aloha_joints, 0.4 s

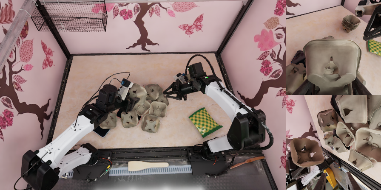R joints 14 85 65 -45 -51 41, 280 -100 195, 6 82 -57, -23 -54 -81, 29. L joints -34 59 44 -17 13 -5, 258 81 215, 55 -65 -53, -67 -72 18, 59. Camera -126 47 917, 49 -2 -87, -4 -100 0
[-0.596, 1.038, 0.772, -0.298, 0.218, -0.080, 0.63, 0.247, 1.480, 1.131, -0.791, -0.899, 0.716, 0.31]

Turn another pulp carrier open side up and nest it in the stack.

[-0.417, 1.070, 0.571, 0.201, 0.756, -0.051, 0.59, 0.346, 1.316, 0.764, -0.010, -1.082, 1.287, 0.30]
